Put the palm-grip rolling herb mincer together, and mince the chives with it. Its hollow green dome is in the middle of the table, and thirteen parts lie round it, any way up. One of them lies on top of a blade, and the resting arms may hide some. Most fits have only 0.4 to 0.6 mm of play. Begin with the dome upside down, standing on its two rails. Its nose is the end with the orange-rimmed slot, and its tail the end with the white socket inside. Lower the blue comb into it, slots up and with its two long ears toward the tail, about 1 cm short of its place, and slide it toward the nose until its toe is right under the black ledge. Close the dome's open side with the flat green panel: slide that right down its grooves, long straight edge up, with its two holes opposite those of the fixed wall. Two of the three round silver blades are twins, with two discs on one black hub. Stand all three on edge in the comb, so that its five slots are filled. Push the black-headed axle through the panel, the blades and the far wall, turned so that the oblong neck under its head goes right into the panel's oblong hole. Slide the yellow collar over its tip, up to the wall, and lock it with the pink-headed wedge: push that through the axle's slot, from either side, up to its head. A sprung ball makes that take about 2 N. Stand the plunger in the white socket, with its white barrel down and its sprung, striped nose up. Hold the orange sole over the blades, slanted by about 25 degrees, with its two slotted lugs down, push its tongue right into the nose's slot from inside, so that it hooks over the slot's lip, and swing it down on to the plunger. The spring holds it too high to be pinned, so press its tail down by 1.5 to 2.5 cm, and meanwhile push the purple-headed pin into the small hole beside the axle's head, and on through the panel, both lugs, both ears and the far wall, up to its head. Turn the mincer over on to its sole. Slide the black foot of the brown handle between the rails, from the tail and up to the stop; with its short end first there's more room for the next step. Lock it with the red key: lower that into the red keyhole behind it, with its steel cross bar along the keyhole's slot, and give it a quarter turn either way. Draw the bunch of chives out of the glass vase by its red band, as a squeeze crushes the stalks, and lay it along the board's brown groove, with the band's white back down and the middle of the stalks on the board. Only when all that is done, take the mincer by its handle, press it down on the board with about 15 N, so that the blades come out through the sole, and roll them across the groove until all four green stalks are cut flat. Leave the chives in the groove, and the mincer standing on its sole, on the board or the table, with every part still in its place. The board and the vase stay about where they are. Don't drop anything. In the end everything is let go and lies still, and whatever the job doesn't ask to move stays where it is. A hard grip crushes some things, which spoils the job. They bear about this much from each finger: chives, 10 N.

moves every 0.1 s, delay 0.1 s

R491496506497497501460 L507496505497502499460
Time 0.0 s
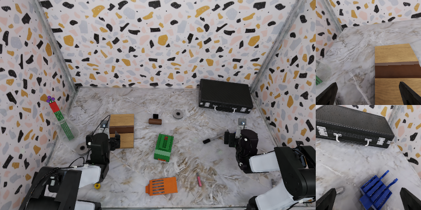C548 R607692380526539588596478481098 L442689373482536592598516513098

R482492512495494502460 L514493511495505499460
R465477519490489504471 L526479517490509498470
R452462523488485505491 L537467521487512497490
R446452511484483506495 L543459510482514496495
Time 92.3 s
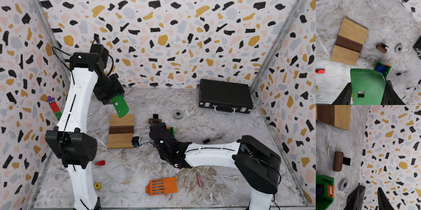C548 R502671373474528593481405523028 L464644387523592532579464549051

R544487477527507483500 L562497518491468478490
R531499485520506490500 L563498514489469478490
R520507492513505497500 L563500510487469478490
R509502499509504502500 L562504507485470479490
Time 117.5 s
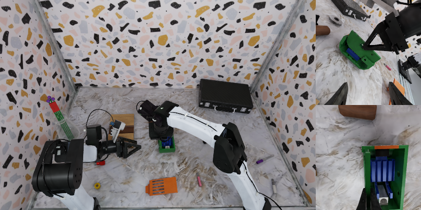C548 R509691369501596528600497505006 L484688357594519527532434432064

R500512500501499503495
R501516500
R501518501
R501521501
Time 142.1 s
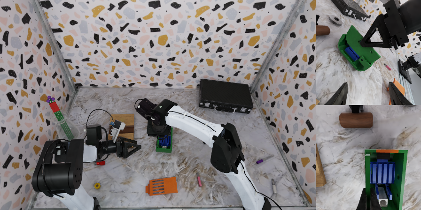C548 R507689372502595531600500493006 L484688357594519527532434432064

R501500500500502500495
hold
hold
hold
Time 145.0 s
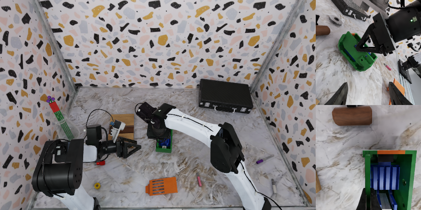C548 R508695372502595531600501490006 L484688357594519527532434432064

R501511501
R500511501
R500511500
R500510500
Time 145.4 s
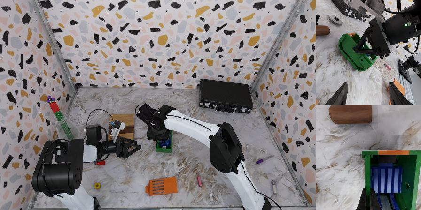C548 R508697372502595531600501490006 L484688357594519527532434432064

R500508500
R501506501
R501506501
R501506501
R500506500
R500505500
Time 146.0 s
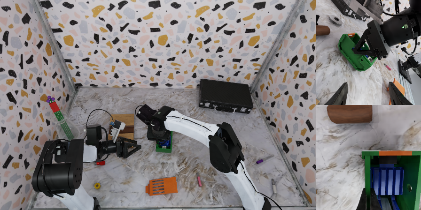C548 R508698372503595531600501490006 L484688357594519527532434432064

R501503500
hold
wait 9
R500501499500500500526
R499500499500500500526
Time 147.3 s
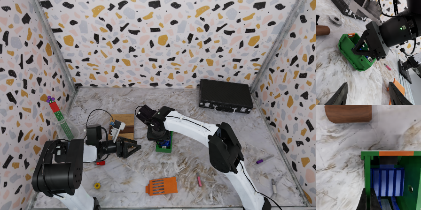C548 R508699372503595531599500490009 L484688357594519527532434432064

R499499499500500500519
R498494500
R498491500
R498490500
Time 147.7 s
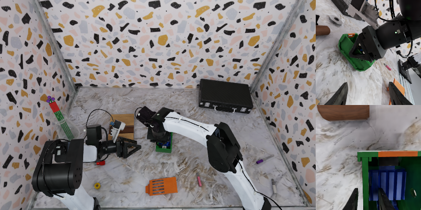C548 R508701372505595531599499489031 L484688357594519527532434432064

R498490500
R498490500
R498491499
R497491500
R497491500
R497491500
R497491501
R496491501
R496491501
R497492500
R498493499
R499495499
R499498499
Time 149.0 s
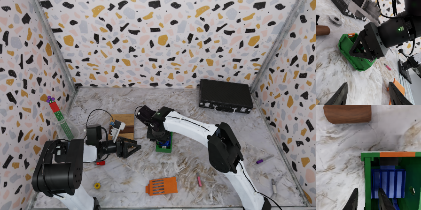C548 R507699373503595532599501489031 L484688357594519527532434432064

hold
R500502499
R500502499
R500502499
R500502499
R500502500
R501502500
R501502500
R501502500
R500491496499500500540
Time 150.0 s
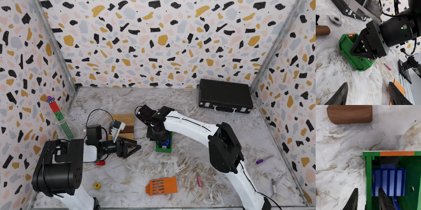C548 R507698373502595532599501489031 L484688357594519527532434432064

R500480493499500500540
R500465489500499500531
R500455486500499500512
R510452506500493501506
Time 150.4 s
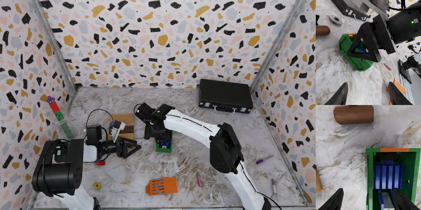C548 R506693371502595532600501490078 L484688357594519527532434432064

R519453527500487502500
R527467539500484501500
R532481544501483500500
R528492539501482499500
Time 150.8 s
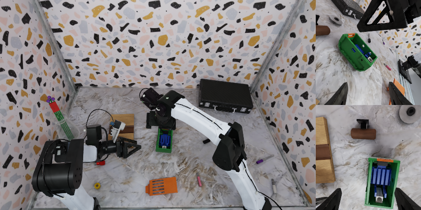C548 R510679379495594534600506500081 L484688357594519527532434432064

R515497524500484499500
R510498526503483501500
R510503530504482501500
R516510537505482501500
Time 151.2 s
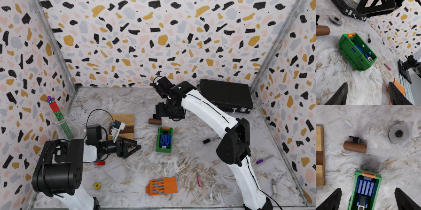C548 R517676388490594533599505515081 L484688357594519527532434432064

R516510533504487501500
R517518532505487501500
R514522531506486501500
R515527532507484501500
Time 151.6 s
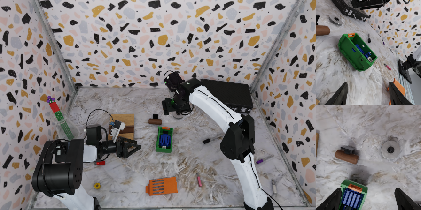C548 R524679398487593535596504526081 L484688357594519527532434432064

R509515528507486502500
R513512529509488503500
R512512527510488503500
R513517522509489502500
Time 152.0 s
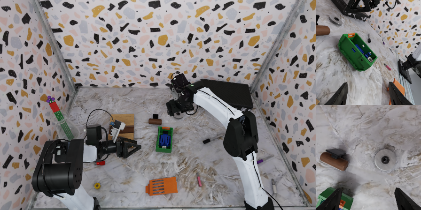C548 R530686405483591537592502538081 L484688357594519527532434432064

R512512521509490502500
R508503521509491503500
R503496517509493504500
R503495514508494504500
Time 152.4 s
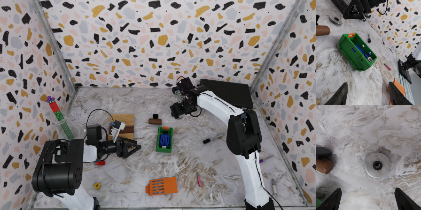C548 R534692409480590538589500546081 L484688357594519527532434432064

R504499510506495503500
R505500509505496502500
R506500510505497502500
R506501509505497502500
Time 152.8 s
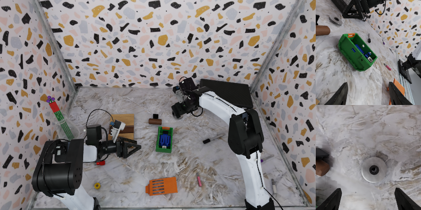C548 R536693411478589541587499550081 L484688357594519527532434432064

R507501508505497503500
R506500507504497503500
R503497507504498503500
R501494507504499503500
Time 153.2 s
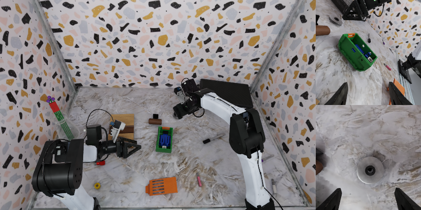C548 R538695412477588541585498552081 L484688357594519527532434432064

R499494505504499503500
R500495504503499503500
R500495503503499502500
R500496503502500502500
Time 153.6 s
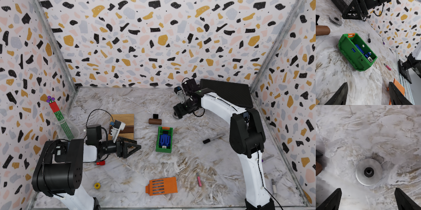C548 R538695413476587543585497553081 L484688357594519527532434432064

R500496503
R501497503
R501499501
hold
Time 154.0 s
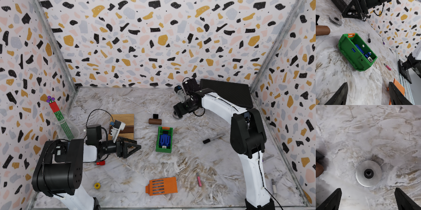C548 R538694414475586544585498553081 L484688357594519527532434432064

hold
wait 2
R499508502
R498516503500499501500
R497525505
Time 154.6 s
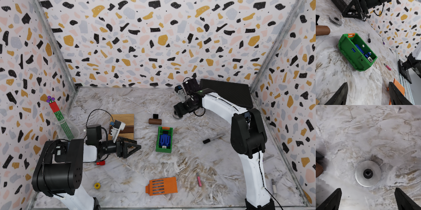C548 R538694414475586545585498553081 L484688357594519527532434432064

R497533506
R498534507
R499534506
R499537504496500499500
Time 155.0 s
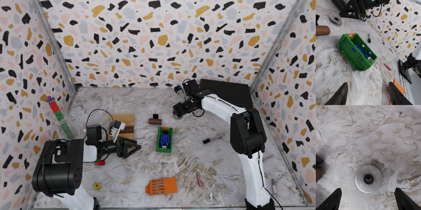C548 R536695416473584547585498553081 L484688357594519527532434432064

R499537503496500499500
R499536503496500499500
R498534503496500499500
R499531502496500498500
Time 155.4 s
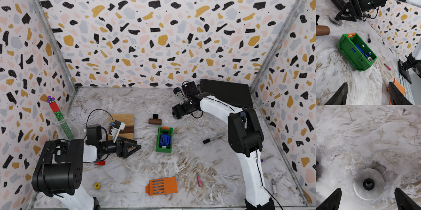C548 R536699417472584547585499553081 L484688357594519527532434432064

R499530503496500498500
R498528504497500498500
R497527506
R497522506
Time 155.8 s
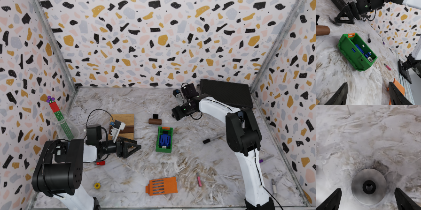C548 R536704417473585545585499553081 L484688357594519527532434432064

R497518506
R498516504
R498515504
R498516503
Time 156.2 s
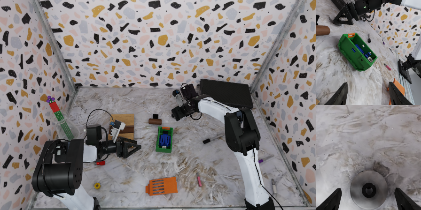C548 R536705418473585545585499553081 L484688357594519527532434432064

R499517503
R499515502
R500511500
R500504500
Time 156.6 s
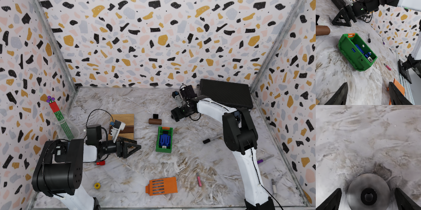C548 R535709418473586544585499553081 L484688357594519527532434432064

R500498501
R500497501
R500498501
hold
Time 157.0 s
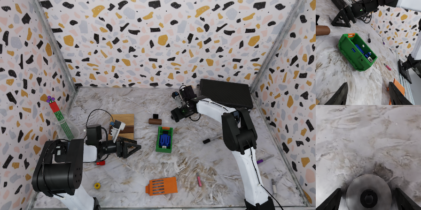C548 R535709418473586544585499553081 L484688357594519527532434432064

hold
hold
R500499500500501500460
R500499500500501500460
R500499500500500500460
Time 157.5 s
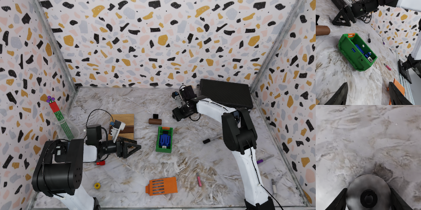C548 R535709418474586544585499553059 L484688357594519527532434432064

R501499500500500501460
R500499500500500501460
R500499500500500500460
hold
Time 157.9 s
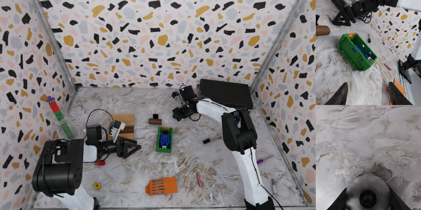C548 R535709418474586544585499553059 L484688357594519527532434432064

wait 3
R500488500 L502489501499501500470
R501477500 L503479501498501500470
R504456499502499500490 L510467515492500501484
R506438497503497499490 L515459528487499502500
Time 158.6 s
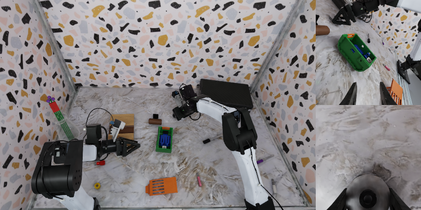C548 R535707419474586544585499553059 L484685357595519527532433433035

R512420491507494498490 L524462538479497503500
R518405489512492497490 L528468540472494504500
R521403482514488497490 L532475537467491505500
R521411477514485496490 L534480536464489505500
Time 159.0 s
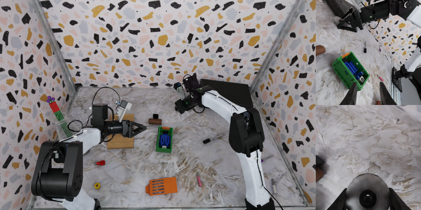C548 R537686418472583548582494557059 L492669370594523524533427441035

R509436467511478498490 L535481531465488505500
R495459459508470500490 L535479528466487505500
R477483455506463505490 L528485520472488505500
R465494455506459509490 L521490514476489505500
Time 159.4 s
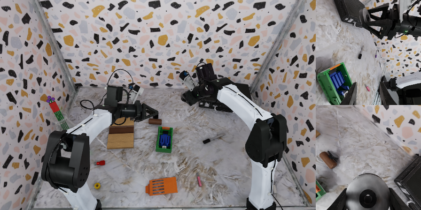C548 R540664410463576554570485570059 L504658380592533523539415464035

R458498456507458513490 L510501507482491504500
R454495457509457517490 L503507505488493503500
R456489456511458520490 L500509503492495502500
R458484453513459522490 L501507503495497502500
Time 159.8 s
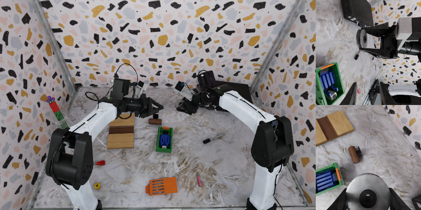C548 R529669397437569534538490592059 L508656382589538524543412480035

R465480457512465520490 L501506503497498502500
R471478463511471518490 L501506503498498502500
R480478475509480514490 L502504502
R488481482507487510490 L502501502
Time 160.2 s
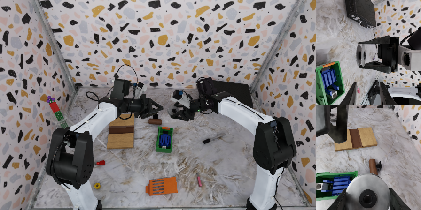C548 R522668389421558521516488598059 L508657383588540524544412484035

R493484486505491507490 L501499501
R495486487503493505490
R497488488502494504490 L500498501
R497489488502495504490 L500498501
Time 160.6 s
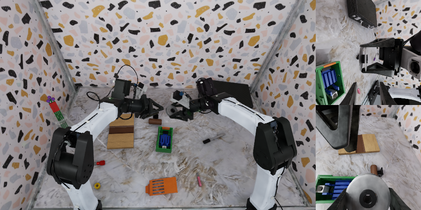C548 R520666388418554518511484598059 L508658383588541524545412484035

R498491490501496503490 L500498501
R498495493500498502490
R499499497
R499502499
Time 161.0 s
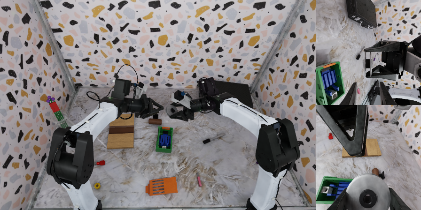C548 R519663385415551516508483598059 L508657383588541525545412484035

R500503500
R500502501
R500502501
R500502501
R500502501
R501502501
R501502501
R501502501
R501502501
L507502502500501501500
R501502501 L513505505500501502500
L512505504
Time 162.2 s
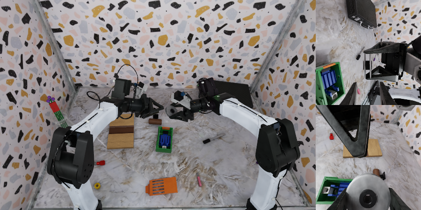C548 R519663385415551515508484598059 L509658384588541524545412483035

L512507502
L510506503500499502500
L510505504
L510505505
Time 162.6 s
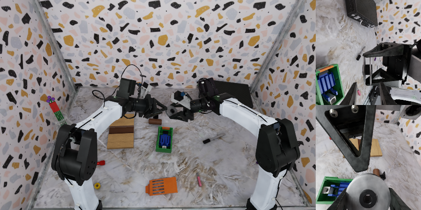C548 R519663385415551515508484598059 L513660384588542523546413483035

L507503504
L507502505
L508502505
L509502505
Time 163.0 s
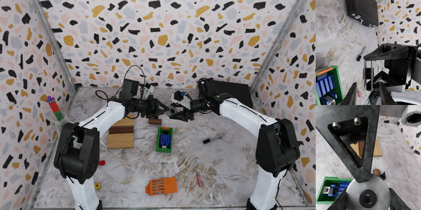C548 R519663385415551515508484598059 L515661385587543523547413483035

L507502504
L505500503
L502499503
L502499502
